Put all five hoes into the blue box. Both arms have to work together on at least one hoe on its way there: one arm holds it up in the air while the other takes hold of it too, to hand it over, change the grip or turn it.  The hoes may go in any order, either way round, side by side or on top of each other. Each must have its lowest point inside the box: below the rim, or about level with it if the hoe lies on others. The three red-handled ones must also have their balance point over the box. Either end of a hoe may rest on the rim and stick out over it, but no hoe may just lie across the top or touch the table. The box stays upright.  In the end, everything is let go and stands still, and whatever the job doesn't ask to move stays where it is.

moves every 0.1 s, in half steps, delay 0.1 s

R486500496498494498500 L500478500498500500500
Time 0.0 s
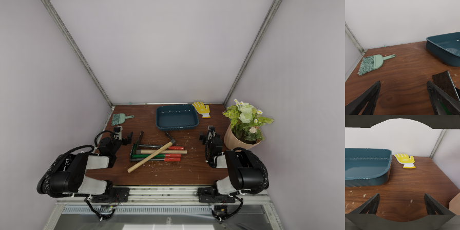C550 R564680359503529596600496499093 L415677359516525596598506482094

R475500490497486495500 L500456500496500501500
R462498486495480491460 L500426498492500501500
R448496480494472489460 L498410500490502502500
R442498479494470489472 L497424495482502501500
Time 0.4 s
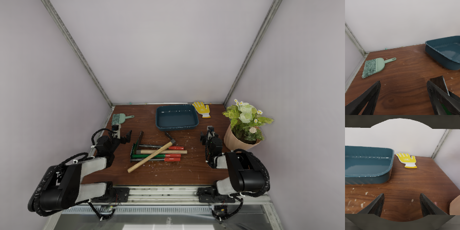C550 R562680358499530595600493503065 L415667359516523596598507482094

R443504477490468488492 L493450481467502503500
R443512475488468486500 L489466466457502504500
R443512475488468486500 L488462456455504505500
R454510481490474488500 L492478458461506504500
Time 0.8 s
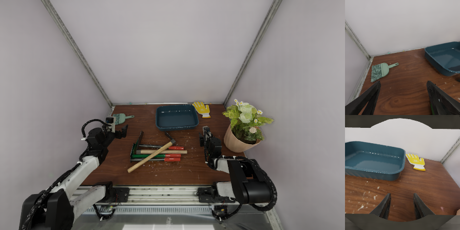C550 R554679355487532594598487518047 L413652358515529595598507483094

R453508479490472488500 L490490444457508504500
R448504480490468488500 L484500429449508505500
R446498482492468489500 L485490427453508505500
R442494483492464487500 L486476417455510505500
